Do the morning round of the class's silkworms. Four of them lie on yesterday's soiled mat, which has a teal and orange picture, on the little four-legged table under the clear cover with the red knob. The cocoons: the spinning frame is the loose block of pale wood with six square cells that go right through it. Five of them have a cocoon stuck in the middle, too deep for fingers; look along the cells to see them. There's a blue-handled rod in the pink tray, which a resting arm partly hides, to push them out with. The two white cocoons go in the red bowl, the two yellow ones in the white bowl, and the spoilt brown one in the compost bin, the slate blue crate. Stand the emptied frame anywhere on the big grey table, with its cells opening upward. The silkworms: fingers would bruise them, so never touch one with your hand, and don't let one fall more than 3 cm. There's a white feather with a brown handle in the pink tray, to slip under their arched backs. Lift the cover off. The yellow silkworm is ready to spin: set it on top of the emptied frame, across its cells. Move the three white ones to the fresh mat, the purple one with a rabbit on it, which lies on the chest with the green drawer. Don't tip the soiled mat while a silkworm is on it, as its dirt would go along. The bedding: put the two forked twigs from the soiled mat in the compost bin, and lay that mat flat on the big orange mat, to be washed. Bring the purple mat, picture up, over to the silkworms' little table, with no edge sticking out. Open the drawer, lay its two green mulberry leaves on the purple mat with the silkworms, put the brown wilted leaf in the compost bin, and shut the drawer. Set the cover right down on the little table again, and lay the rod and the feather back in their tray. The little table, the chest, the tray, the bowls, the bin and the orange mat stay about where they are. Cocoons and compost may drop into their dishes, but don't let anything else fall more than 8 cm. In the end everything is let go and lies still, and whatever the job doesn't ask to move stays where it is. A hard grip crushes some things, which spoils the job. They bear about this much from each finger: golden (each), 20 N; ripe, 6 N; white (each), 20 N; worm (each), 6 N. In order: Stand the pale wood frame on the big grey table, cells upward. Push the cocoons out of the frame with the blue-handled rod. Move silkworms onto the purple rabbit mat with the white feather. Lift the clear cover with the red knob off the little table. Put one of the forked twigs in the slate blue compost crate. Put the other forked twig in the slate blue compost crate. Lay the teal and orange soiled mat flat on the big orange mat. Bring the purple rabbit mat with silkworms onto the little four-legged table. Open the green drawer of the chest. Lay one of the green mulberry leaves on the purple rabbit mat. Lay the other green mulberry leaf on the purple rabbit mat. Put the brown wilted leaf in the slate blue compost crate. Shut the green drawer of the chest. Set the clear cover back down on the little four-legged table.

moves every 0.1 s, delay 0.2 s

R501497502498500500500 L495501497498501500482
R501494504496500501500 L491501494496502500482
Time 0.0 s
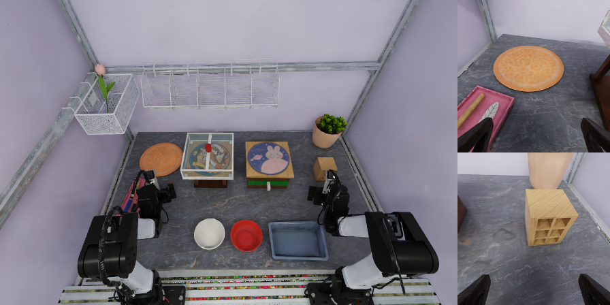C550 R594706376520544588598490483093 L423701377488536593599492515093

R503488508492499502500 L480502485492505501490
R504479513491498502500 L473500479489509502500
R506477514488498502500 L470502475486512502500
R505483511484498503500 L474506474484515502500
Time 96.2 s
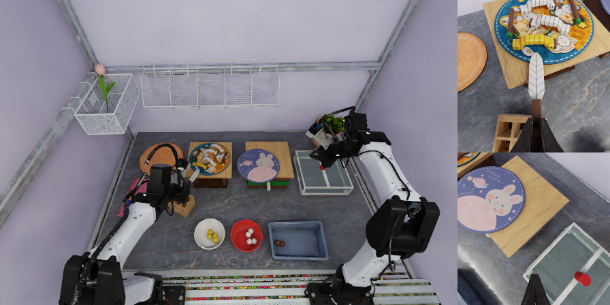C550 R573669384455577546571500570000 L456688367530569566592497461009

L504497518
L504497518502499499492
L504497518
L504497518
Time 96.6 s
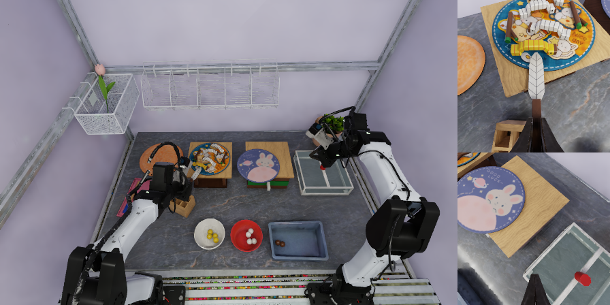C550 R573669384455577546571500570000 L457688370531569566592497461009

L504497518
L504497518
L504496518502499499492
L503492514504499498492
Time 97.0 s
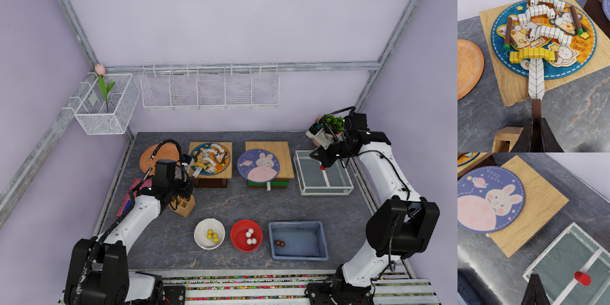C550 R573669384455577546571499570000 L459689373531568566592497460009

L502488511506499497492
L500481509508498497492
L499475507509497496492
L499470503510496496492
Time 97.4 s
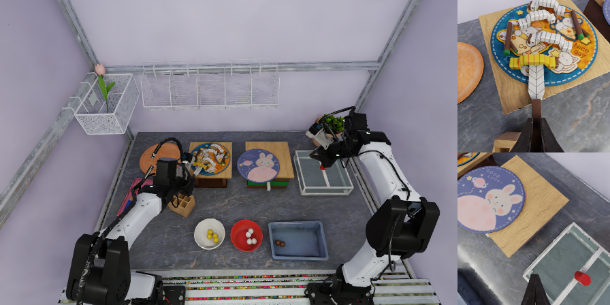C550 R573669384455577546571499570000 L459688375531567567592497461009

L499468501510495496492
L499475496508490498492
L498483493505485498492
L497492489503481499492
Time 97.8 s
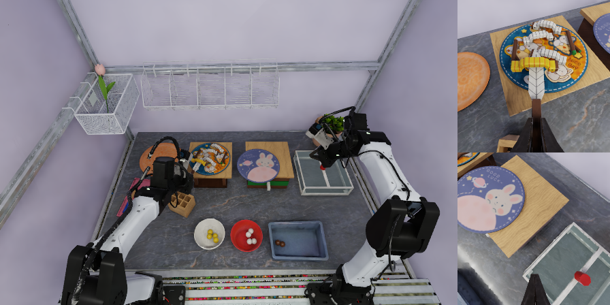C550 R573669384455577546571499570000 L459680374531560574593497463009

L492496489502478499492
L489499488501476499492
L487499488501475500492
L486499487501474500492
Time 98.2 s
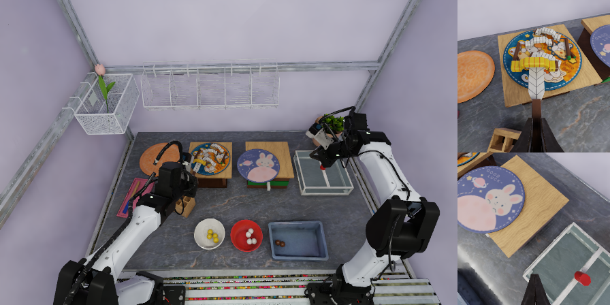C550 R573669384455577546571499570000 L461678368521558578597497476009

L486500486501473500492
L484501485500472500492
L483501485501472500492
L483500483501471500492
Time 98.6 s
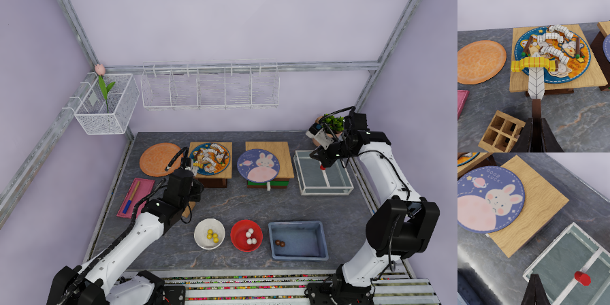C550 R573669384455577546571500570000 L462678363505558581600498495009

L483497482502470501492
L484495482502470501492
L484492484503470501492
L483494486503471501492
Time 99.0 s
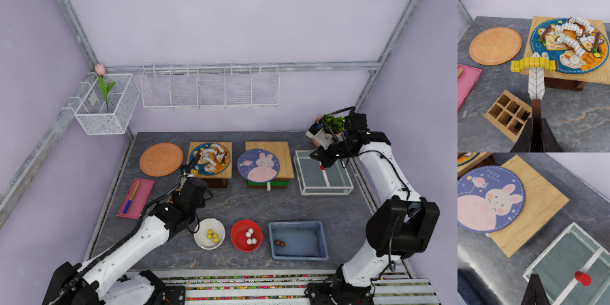C550 R573669384455577546571500570000 L461679356488560579599498517009

L483495485502472502492
L483498485502474502492
L485499484502475503492
L485504486502478502492
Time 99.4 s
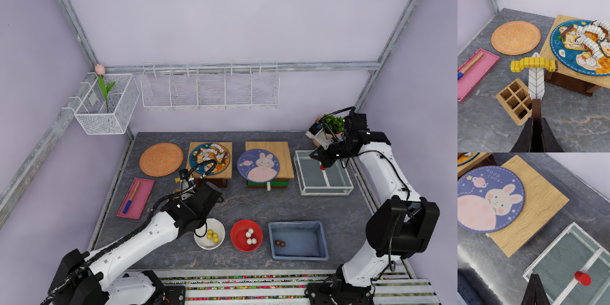C550 R573669384455577546571500570000 L460679351471560575592497538009

L486508488502480502492
L488514493502486501492
L492517498501491501492
L492520499501495503492
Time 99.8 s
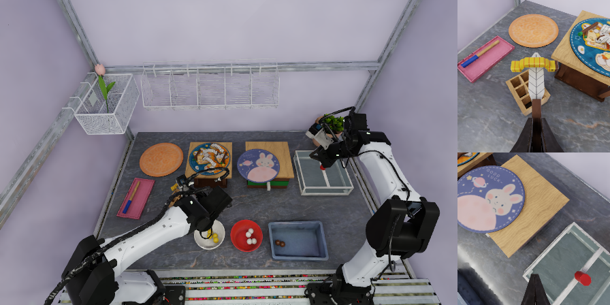C550 R573669384455577546571500570000 L459683347460561568584496553009

L491524499499497505492
L493518501499497505492
L496515503500498503492
L499513504501498501492
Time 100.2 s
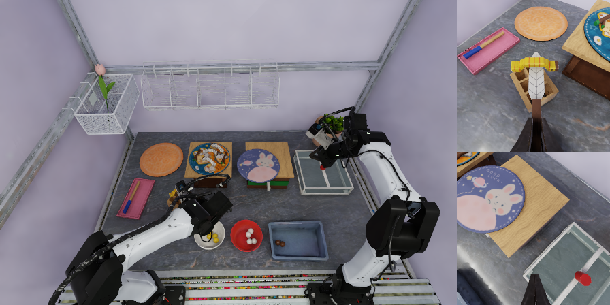C550 R573669384455577546571500570000 L457689346458562566583497555009

L498515503
L498515503499499501492
L497511502
L496510501498499502492
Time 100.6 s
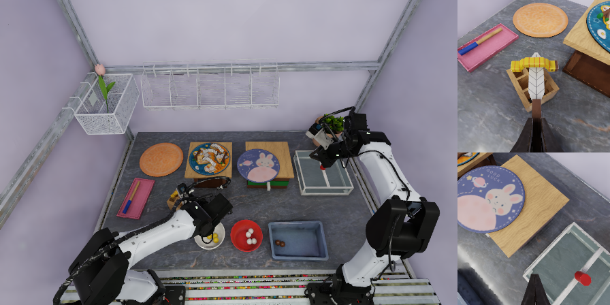C550 R573669384455577546571500570000 L458693347459562567583495555009

L494510501498498504492
L492512500497498505492
L491514499497498505492
L491511499498498505492
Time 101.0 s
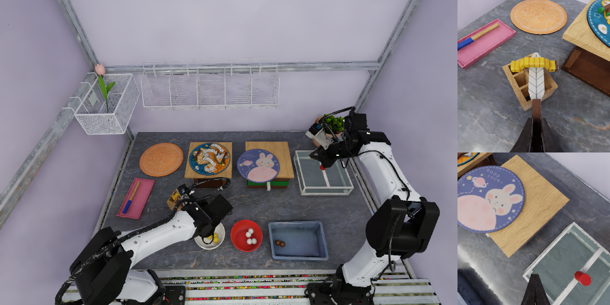C550 R573669384455577546571500570000 L459695347460563567583494555009

L492508500498498504492
L493505501498498504492
L493504500498498504492
L493504500498498504492
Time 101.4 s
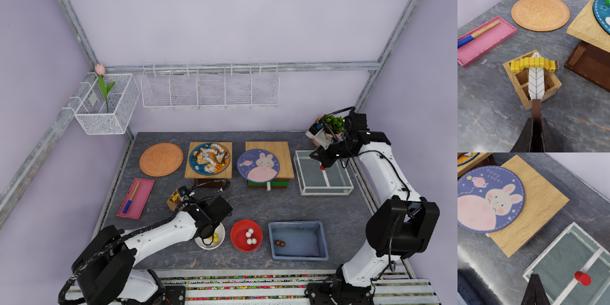C550 R573669384455577546571500570000 L458696346459563566583495556009

L494504500498499505492
L495503500499499504492
L496500500
L497498501
